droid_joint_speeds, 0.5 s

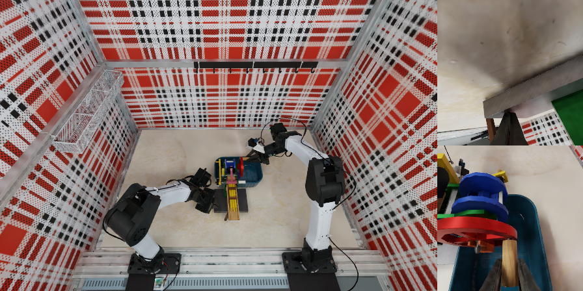R joints 10 119 96 -51 -52 -73, 418 -96 141, 1 81 -59, 100 1 2, 15. L joints -33 94 45 -22 26 -99, 225 63 35, 0 -52 -85, 88 -42 25, 0. Camera -125 52 895, 64 0 -77, -1 -100 0

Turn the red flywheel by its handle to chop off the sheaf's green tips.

[0.01, -0.09, -0.01, -0.07, 0.00, 0.01, 1.00, 0.00, 0.00, 0.00, 0.00, 0.00, 0.00, 1.00]
